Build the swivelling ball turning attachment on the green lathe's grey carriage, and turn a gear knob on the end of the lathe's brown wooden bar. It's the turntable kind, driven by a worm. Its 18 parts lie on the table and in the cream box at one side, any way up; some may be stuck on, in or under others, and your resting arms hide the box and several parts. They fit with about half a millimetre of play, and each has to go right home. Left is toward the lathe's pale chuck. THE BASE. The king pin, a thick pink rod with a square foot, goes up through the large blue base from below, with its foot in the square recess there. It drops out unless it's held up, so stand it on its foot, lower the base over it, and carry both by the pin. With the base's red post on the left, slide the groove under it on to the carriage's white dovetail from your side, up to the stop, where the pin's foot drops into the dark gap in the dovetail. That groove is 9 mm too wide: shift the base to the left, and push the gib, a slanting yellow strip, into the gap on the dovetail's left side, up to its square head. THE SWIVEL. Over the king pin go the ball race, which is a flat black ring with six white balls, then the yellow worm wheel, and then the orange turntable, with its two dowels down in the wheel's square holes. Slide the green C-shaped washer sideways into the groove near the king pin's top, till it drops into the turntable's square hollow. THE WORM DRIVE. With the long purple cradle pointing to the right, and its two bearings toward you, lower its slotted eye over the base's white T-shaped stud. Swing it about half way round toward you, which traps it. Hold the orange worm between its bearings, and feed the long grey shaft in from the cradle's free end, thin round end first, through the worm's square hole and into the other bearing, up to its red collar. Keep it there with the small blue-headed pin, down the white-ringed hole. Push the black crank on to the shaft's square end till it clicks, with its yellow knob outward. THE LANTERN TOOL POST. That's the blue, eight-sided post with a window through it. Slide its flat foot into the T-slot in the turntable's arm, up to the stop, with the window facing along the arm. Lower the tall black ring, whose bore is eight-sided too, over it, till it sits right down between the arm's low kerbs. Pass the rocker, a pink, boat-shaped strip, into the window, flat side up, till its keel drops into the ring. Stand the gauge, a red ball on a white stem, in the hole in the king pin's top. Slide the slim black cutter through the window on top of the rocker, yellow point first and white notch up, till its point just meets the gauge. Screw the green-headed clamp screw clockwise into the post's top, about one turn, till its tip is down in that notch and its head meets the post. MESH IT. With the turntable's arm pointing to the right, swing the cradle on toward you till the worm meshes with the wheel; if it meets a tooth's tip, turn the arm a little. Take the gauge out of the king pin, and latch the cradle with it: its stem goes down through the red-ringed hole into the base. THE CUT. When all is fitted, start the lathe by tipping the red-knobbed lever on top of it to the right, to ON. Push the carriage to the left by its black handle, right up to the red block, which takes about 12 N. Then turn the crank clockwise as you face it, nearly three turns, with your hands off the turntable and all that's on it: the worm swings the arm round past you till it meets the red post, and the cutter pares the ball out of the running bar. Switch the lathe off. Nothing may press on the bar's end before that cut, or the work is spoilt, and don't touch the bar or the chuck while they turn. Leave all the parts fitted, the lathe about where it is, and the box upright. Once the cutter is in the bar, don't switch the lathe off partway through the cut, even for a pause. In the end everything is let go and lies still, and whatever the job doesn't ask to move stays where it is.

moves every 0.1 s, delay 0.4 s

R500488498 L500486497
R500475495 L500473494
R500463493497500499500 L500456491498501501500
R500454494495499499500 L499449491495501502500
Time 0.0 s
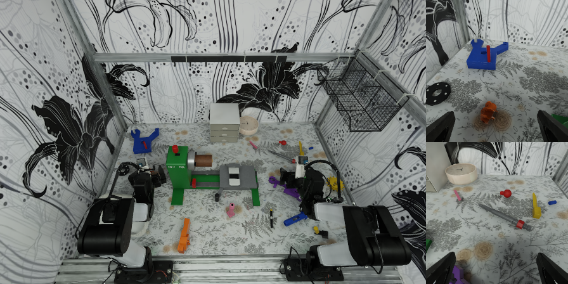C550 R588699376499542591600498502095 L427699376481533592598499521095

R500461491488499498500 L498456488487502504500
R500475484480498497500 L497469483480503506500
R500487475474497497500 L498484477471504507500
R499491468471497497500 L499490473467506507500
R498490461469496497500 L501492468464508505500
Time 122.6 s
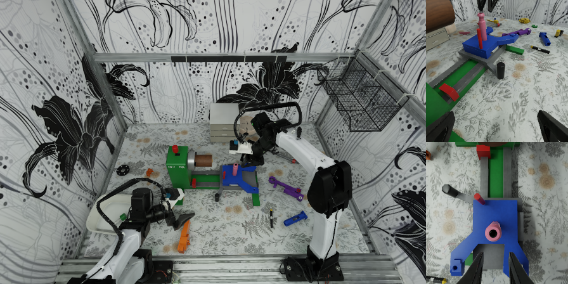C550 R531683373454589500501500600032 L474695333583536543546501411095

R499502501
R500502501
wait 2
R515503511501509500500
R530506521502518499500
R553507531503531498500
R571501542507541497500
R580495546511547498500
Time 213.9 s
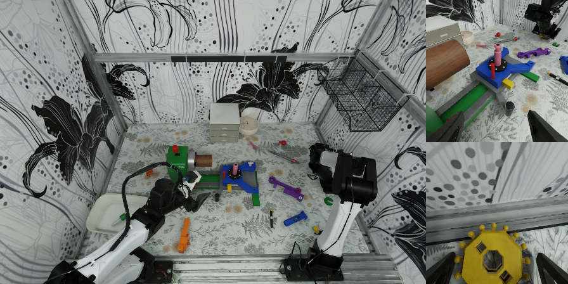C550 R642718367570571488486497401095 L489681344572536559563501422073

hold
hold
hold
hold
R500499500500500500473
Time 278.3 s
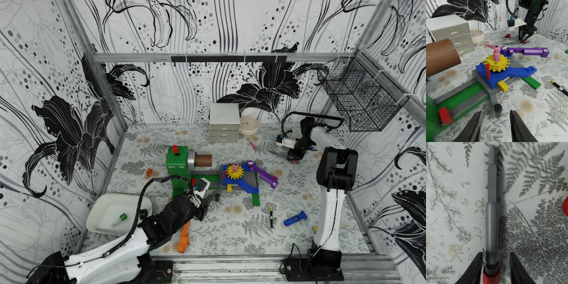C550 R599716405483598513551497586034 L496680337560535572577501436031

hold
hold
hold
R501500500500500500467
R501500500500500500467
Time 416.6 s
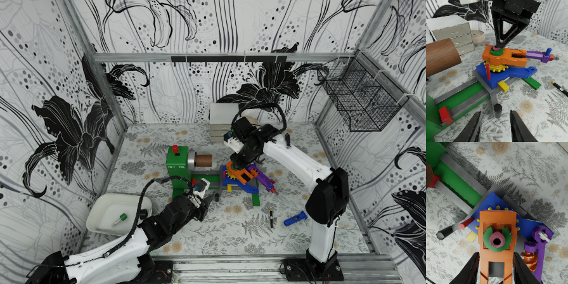C550 R526679370481596521576501565041 L496680337559535572577501436031

R500502500
R500502500
R500502500
R500502500
R500502500
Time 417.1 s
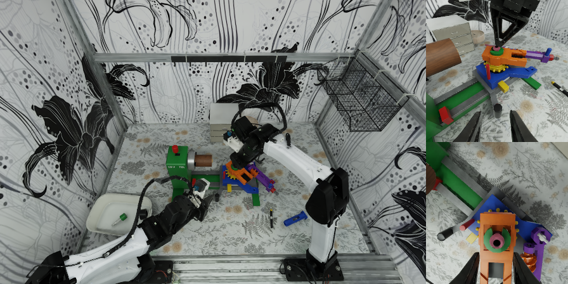C550 R525679370480596521576501565041 L496680337559535572577501436031

R500502500
R500502500
R500502500
R500502500
hold
R500502500
R514494499501504501500 L516503499498503503500
R529485499503508502500 L532505498495506506500
R550475494507514504500 L553508496493510510500
R566463491510518506500 L564510494492511511500
R574459487513521507500 L568515490491512512513
R575461486514523507500 L569519488491512513513
R575471484513523506500 L568524486490511515507
R575478483512524505500 L568528484490512515500
R575481482512524504500 L566531481489512516500
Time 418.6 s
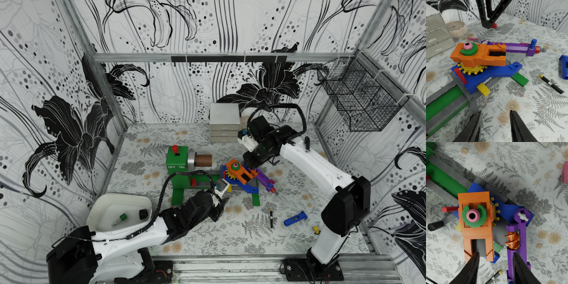C550 R540673368480594528583501556041 L513684336563547562569504427034

R574481481513523504500 L564535479488512516500
R573480478513522503500 L561537476487512517500
R571479476513521502500 L557540474486512518500
R564480474513518500500 L547541474486511518500
R557482473512516499500 L537542474487510518500
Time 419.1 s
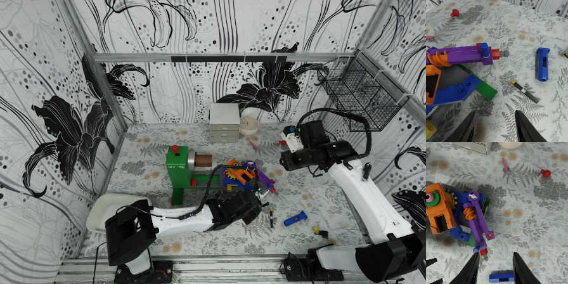C550 R571661360486585550596500527041 L543691332563563546555506417043

R545486473510512497500 L523540475488508517500
R536488475508510497500 L516538477490507516500
R519495485505505498500 L504529482492505512500
R507501493 L497521487494503509500
R499506498 L492515491496502507500
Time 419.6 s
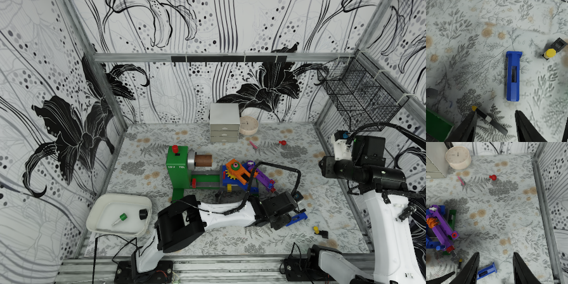C550 R600651349504574567600500495041 L568702325557577529542502409043

R498506500 L494512494497501505500
R498506500 L496510495498501504500
R499505500 L497510495498501504500
R499504500 L497509496498501504500
L498508496499501503500
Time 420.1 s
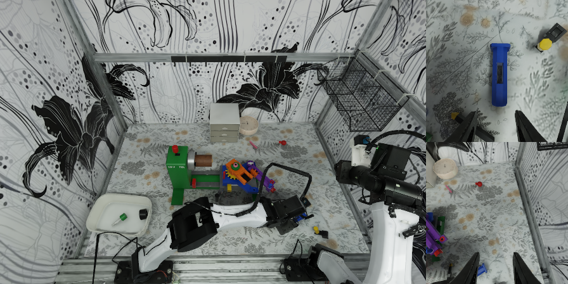C550 R608647344511570571599498487041 L572707322552583521538500407043

L499505497
R501498500 L500501499
R501498501
hold
hold
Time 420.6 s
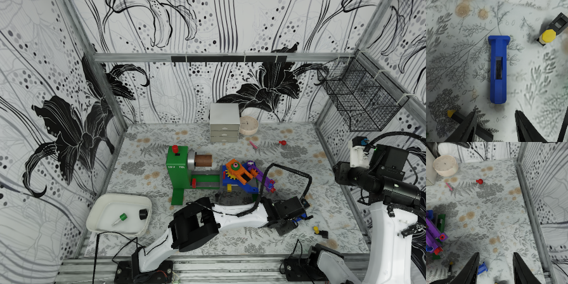C550 R607649344510571570599498488041 L571709321549585520537500407043

hold
hold
R496512499494493494500 L488491508500499496500
R493524497489485488500 L475483515501498492500
R488540494483475481500 L453472521502497486500
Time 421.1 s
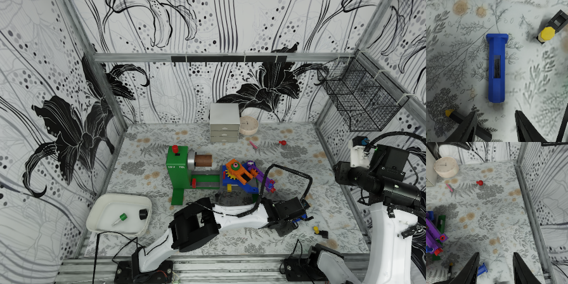C550 R607649344510570571599498488041 L571710320549585519537500407043

R486552490478469475500 L442453529505496479500
R484557486475463472500 L441439531508496473500
R485558483474460470500 L445437528510497470500
R486556481474457470500 L444444522510499471500
R486556480474456470500 L440453519510500473500
R487554480474454471500 L437456517512500474500
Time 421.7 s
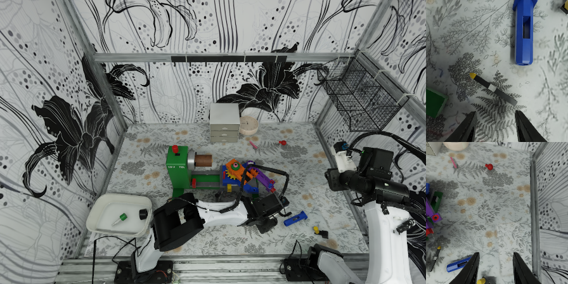C550 R603660344505578563597482515041 L551710325551584520541497409043

R487553479475454472500 L435456514514500475500
R489552478476453473500 L438458508516501476500
R489550478477453474500 L441460504518502478500
R491547479478453475500 L451467498518504481500
R492544479479453475500 L458474494518504484500
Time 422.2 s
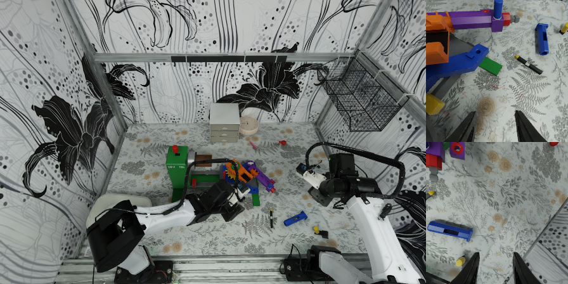C550 R595680339504592540563467570041 L522696334569565532547493412043

R496538480481457477500 L477482492514506489500
R499532480483461479500 L492487492510506493500
R503524482486468482500 L502490493507506496500
R504519483488473484500 L502492494505504497500
R506511487491483488500 L500494496504503497500
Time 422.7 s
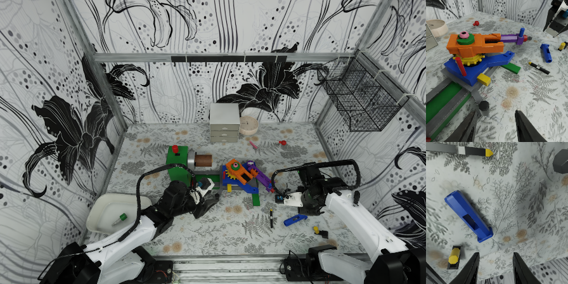C550 R587700333513597518501481598041 L498687336579542545551497414043

R508506490493490491500 L500494496504502497500
R509502491495496493500 L500495497503501497500
R508501490495497494500 L500496498
R508502489494498495500 L500498500
R508502489494499495500
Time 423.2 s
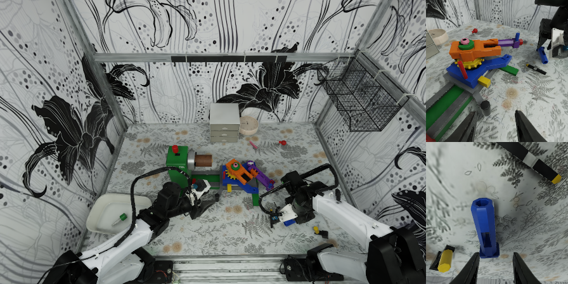C550 R585708330522597514464495593041 L497685335582538544547500412043

R507502489494499495500
R506502490495500496500
R504501493497500498500
R502500496
hold
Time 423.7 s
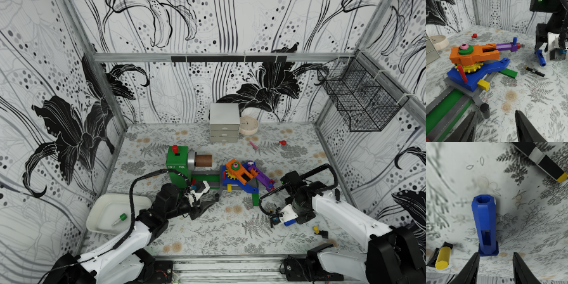C550 R586708330524596514461496592041 L497684335583534544546501411043

hold
hold
hold
R501507502
R502514503
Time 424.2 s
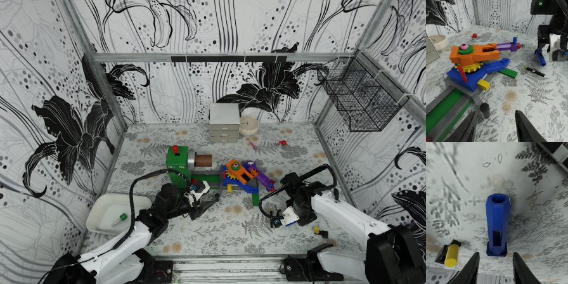C550 R587709327527596510461501592041 L497684335583534544546501411043

R503518504
R502517506502500502500
R501511509503500502500
R500509509503500502500
R500509509502500502500
R501510507
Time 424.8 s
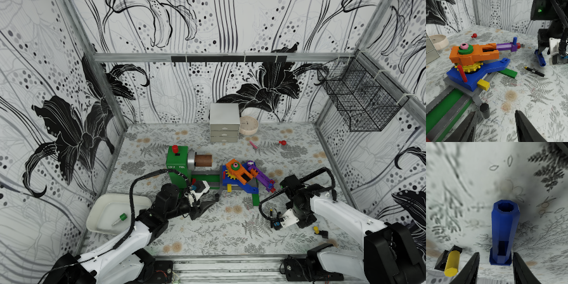C550 R588712326527596508460503592041 L497684335583534544547501411043

R501510506
R500510506502500502500
R499507506502500502500
R499505505
R499502506
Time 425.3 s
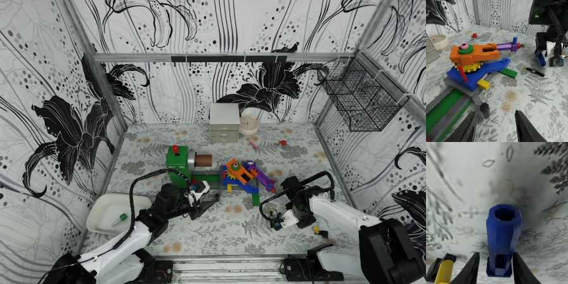C550 R589716327527596509460503592041 L497684335583534544547501411043

R499502504
R499502503
R499502503
R499502502
R499501502
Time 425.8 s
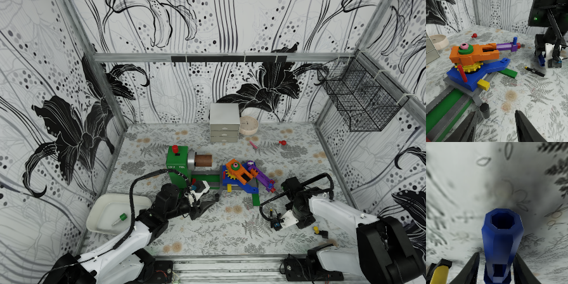C550 R589718328527596510460502591041 L497684335583534544547501412043

hold
hold
hold
hold
R500500500500500500469
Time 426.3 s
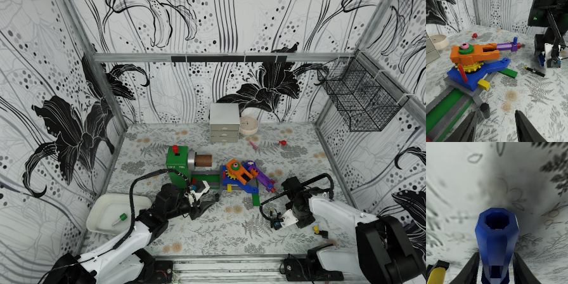C550 R589718329526596511460501592041 L497684335583534544547501412043

R500500500500500500469
R500500500500500500485
R500500500500500500487
R500500500500500500487
R500500500500500500487
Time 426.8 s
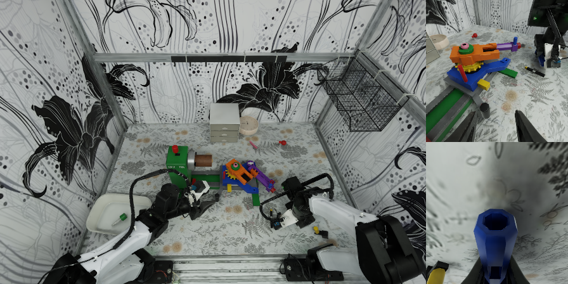C550 R589718329526596511460500592025 L497684335583534544547501412043

R500495500
R500490500
R500475500
R500460501
R500464502
R501478498
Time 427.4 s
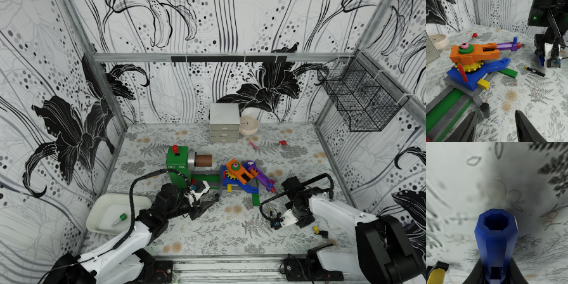C550 R589718329526596511460501592024 L497684335583535544547501412043

R502493492
R502496493
R501496497
R501496499
R500496500
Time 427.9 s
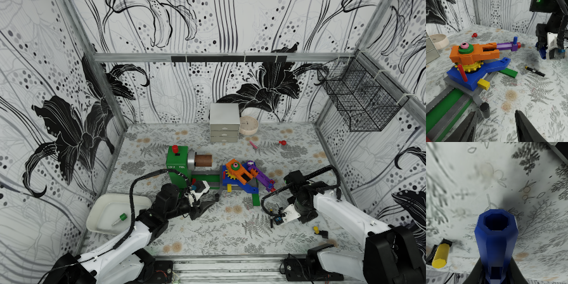C550 R589709330525596512460499592024 L497684335583535544547501412043

R500496501
R499496502
R499497503
R499499502
hold
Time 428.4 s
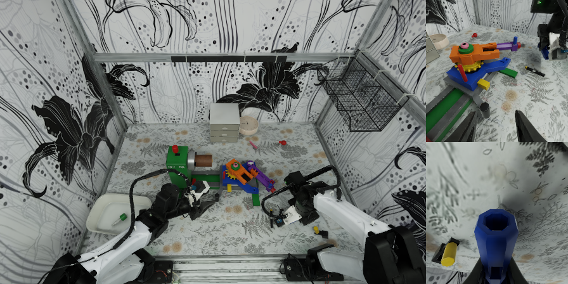C550 R589709328526596509460502592024 L497684335583535544547501412043

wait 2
R492494501509506502490
R483488501517511504490
R472480498526518511490
R468479493531525517490
R467481491530531526490
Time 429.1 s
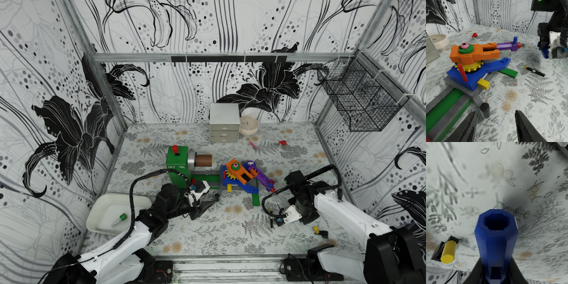C550 R589708329526596510460501592024 L497684335583535544547501412043

R467483493528535533490
R465486499522536542490
R460487506518535548490
R453485516514533554490
R444482523511530558490
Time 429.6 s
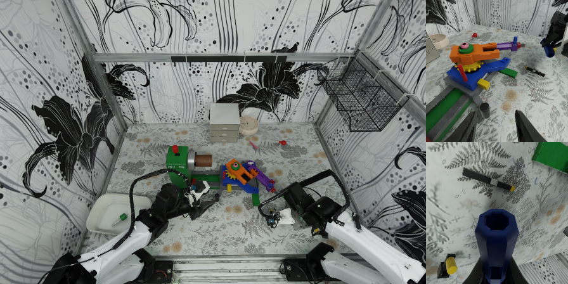C550 R576699326509591541479462590024 L497684335583535544547501412043

R439477534508525561490
R436470542507521564490
R441462550510515562490
R448456555512511559490
R459452550515506552490
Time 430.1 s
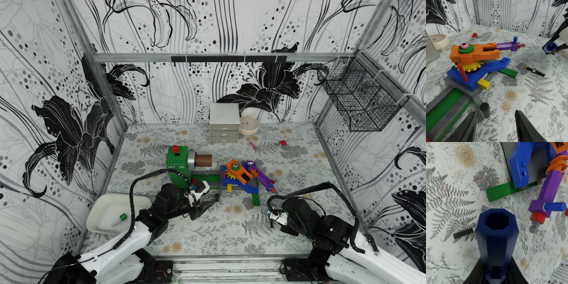C550 R562695326481578560537449578024 L497684335583535544547501412043

R467447543517502547490
R475449532518499539490
R480452525517498532490
R485461518515498524490
R488469513512498519490
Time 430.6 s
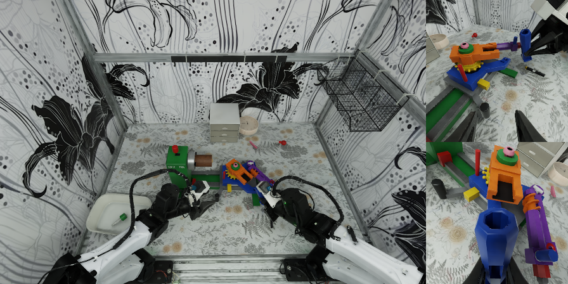C550 R547693342454556569574480565024 L497684335583535544547501412043

R492477510510499514490
R493482508509499512490
R494488508508499509490
R495493508507500508490
R496491506506500507490
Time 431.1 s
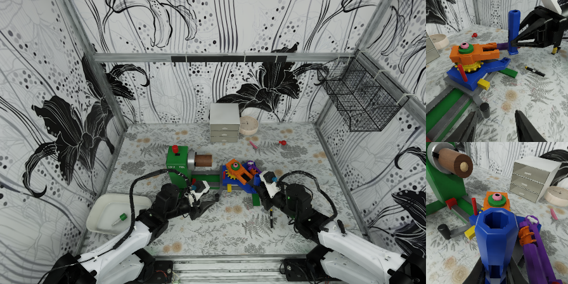C550 R542685349442535574577494563024 L497684335583535544547501412043

R497488504506500507490
R498484503507500507490
R499486503506501506490
R499488502505501506490
R500489502505501505490
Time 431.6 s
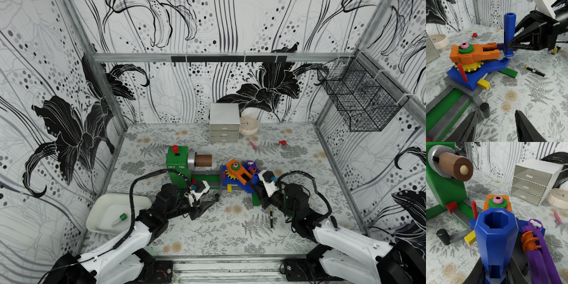C550 R540686351440532574577496564024 L497684335583535544547501412043

R500490502505501505490
R499490502504501504490
R499491502504500503490
R500493502503500502490
R500497501
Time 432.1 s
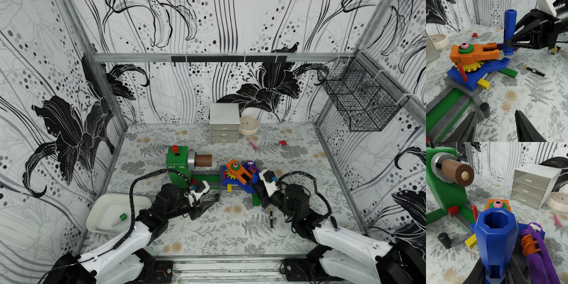C550 R540685351439529574577497564024 L497684335583535544547501412043

hold
R500502500
R500502500
R500502500
hold
